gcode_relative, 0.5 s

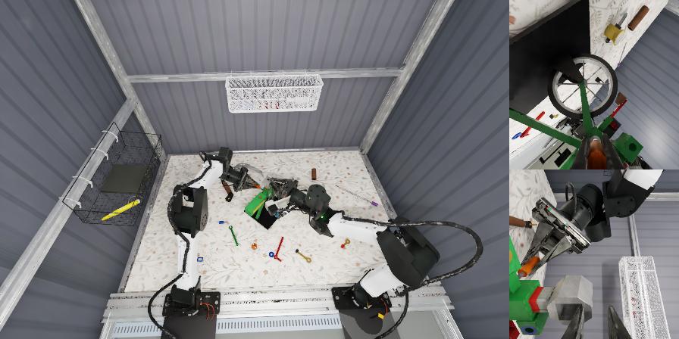R 361 -4 238, 68 74 0, 0 0 100, 23. L 419 58 137, -9 -86 -49, 53 -46 71, 12. Camera -118 74 898, 64 -1 -77, -3 -100 -1

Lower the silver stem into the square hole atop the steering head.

T1 G91 G1 X0.0 Y0.0 Z0.6 A0.0 B0.0 C0.0 S21.4
T2 G91 G1 X-3.9 Y-5.4 Z0.5 A-0.3 B-0.3 C-0.2 S0.0
